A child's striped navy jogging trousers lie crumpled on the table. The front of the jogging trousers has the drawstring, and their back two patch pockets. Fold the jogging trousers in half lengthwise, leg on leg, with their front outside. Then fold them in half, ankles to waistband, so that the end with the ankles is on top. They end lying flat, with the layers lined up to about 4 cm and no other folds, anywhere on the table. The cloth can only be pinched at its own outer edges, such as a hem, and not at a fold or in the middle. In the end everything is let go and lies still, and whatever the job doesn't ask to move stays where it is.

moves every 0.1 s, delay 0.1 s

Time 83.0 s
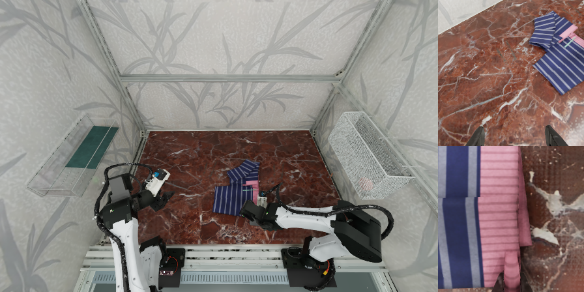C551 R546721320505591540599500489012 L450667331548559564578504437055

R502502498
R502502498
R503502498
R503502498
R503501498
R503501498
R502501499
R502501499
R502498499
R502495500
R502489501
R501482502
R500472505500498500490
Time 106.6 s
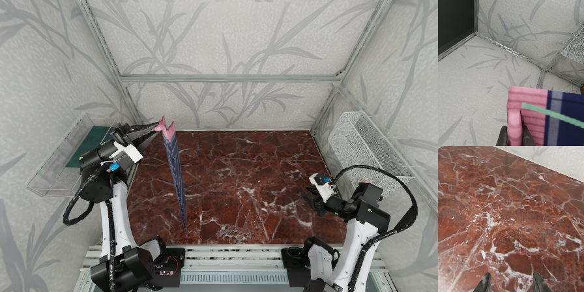C551 R581666326450554568580499560036 L463582332589476540537588470012

R498501498 L492492512495500493490
R499501500 L493493510496500493490
L494494508497500494490
L495495507497500494490
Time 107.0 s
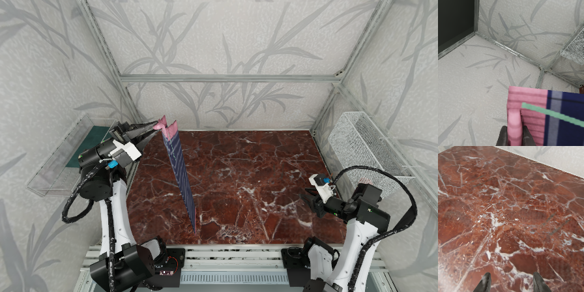C551 R581666325449554567580502560036 L461582334588475540539586467012

L497495503499500496490
L499496500
L500497499
hold
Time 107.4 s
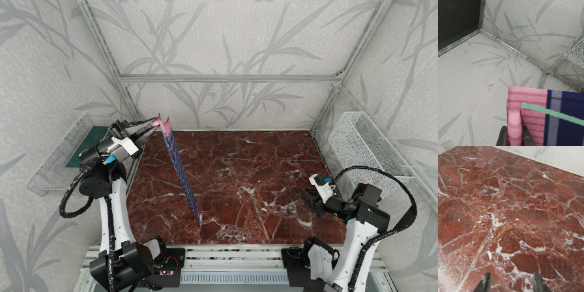C551 R581666325449554567580502559036 L460580335587472541543584466012

hold
hold
hold
hold
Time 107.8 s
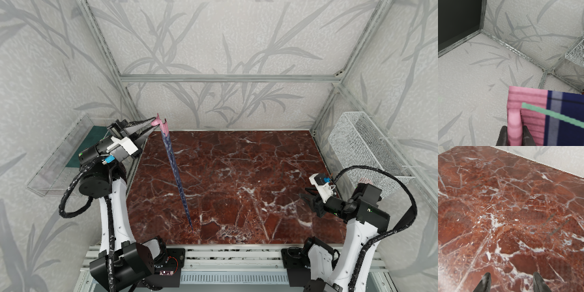C551 R581666326449554567580502559036 L460580335587472541543584466012

hold
hold
hold
hold
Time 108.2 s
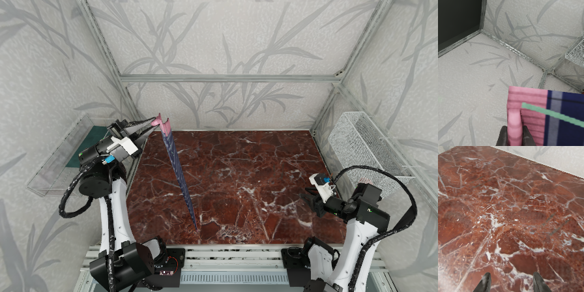C551 R581666326449554567580501559036 L460580335587472541543584466012

hold
hold
hold
hold
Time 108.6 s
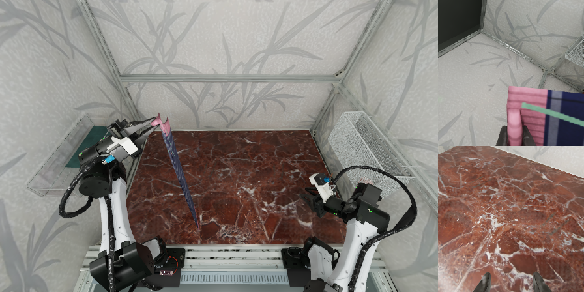C551 R581666326449554567580501559036 L460580335587472541543584466012

hold
hold
hold
hold
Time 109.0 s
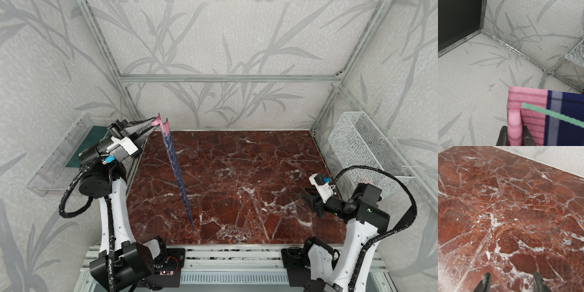C551 R581666326450554567581501559036 L460580335587472541543584466012

hold
hold
hold
hold
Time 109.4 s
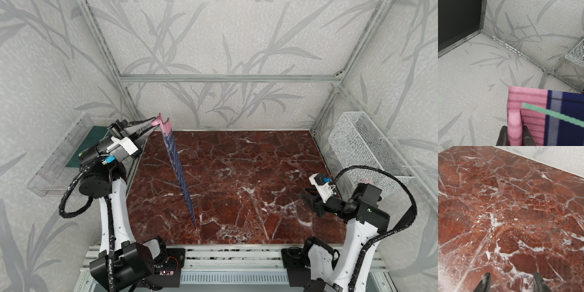C551 R581666326450554567581501559036 L460580335587472541543584466012

hold
hold
hold
hold
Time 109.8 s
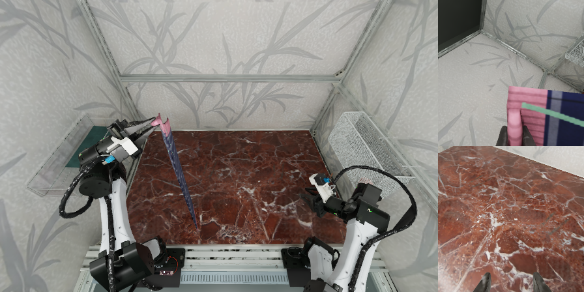C551 R581666326450554567581501559036 L461580335587472541543584466012

hold
hold
hold
hold
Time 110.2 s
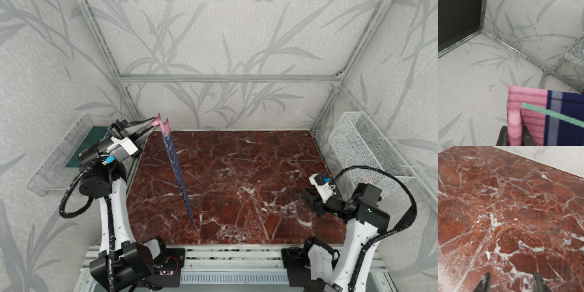C551 R581666326450554567581501559036 L461580335587472541543584466012

hold
hold
hold
hold
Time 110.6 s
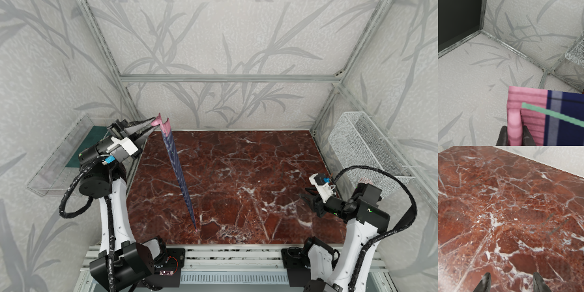C551 R581666326450554567581501559036 L461580335587472541543584466012

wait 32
L501501500
L502503500501501500490
L504506501502502499490
L505509501503503499490
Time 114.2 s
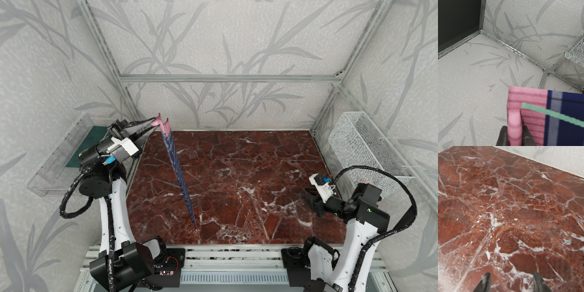C551 R581666326450554567581501559036 L461580335587472540542585467012

L508514503504504498490
L510516503506505498490
L516518504507506498490
L519517504508507498490
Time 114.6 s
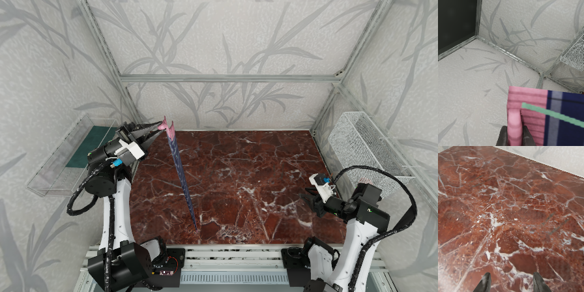C551 R581666326450554567581501559036 L465586335590472533538586467012

L526517506508508498490
L530517509508508498490
L535519513507508498490
L538521517506507499490
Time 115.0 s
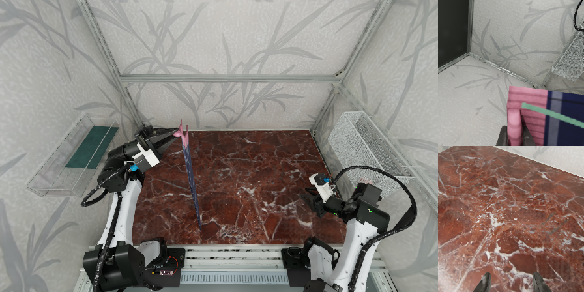C551 R581666326450554567581501559036 L477591334594472517532590470012

L541525521505506500490
L543530524504505501490
L546537526504503502490
L549541525504502504490
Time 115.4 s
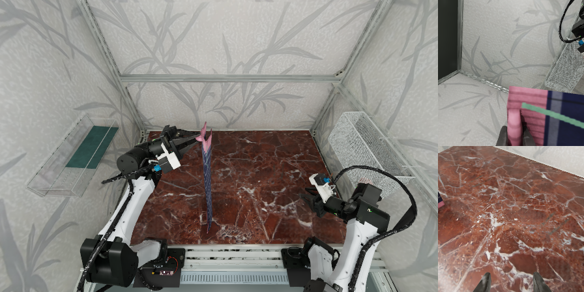C551 R581666326450554567581501559036 L492598337596473503526592471012

L553548525504502506490
L556553524505501507490
L558558523505500508490
L559559521506500509490
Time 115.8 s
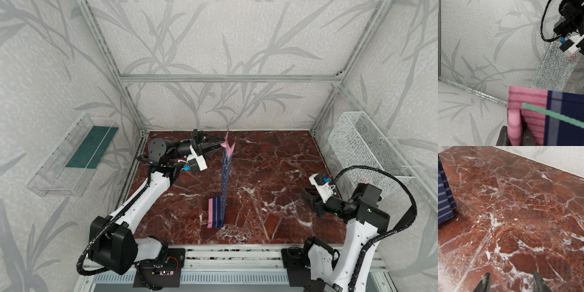C551 R581666326450554567581501559036 L511614342598481495517594469012

L558559519507499509490
L558558519507499508490
L558556517508499508490
L557554516509500507490
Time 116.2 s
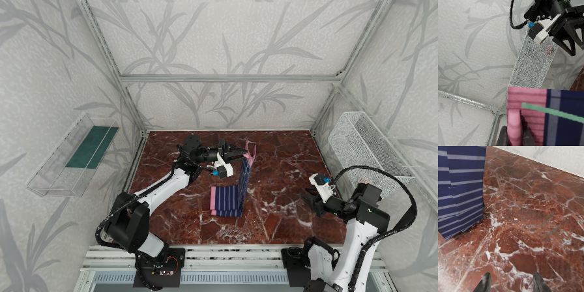C551 R581666326450554567581501559036 L531636348599493493504595468012

L556551514509500506490
L556551514509500506490
L556552513508501507490
L555552512507501507490
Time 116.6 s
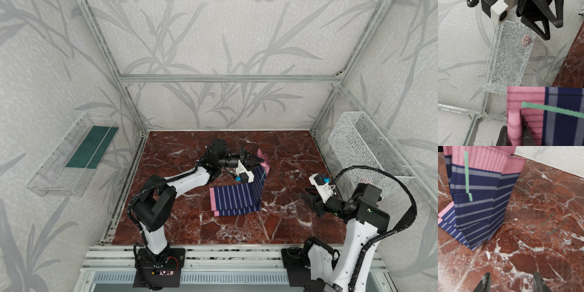C551 R581666326450554567581501559036 L550657352600504492493595470012

L554553512506502508490
L553555511505502510490
L552556510504503511490
L551556509503503513490
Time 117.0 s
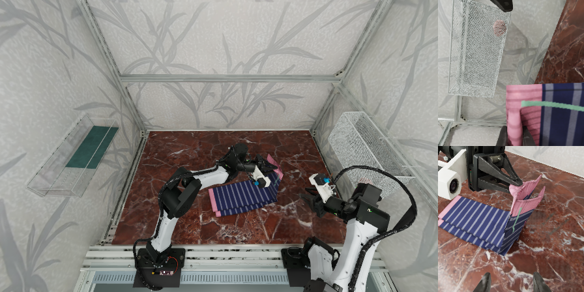C551 R581666326450554567581501559036 L568677356598517491481594472012

L548556508502503514490
L546558507501503515490
L544555506501503513490
L542552505500502511490
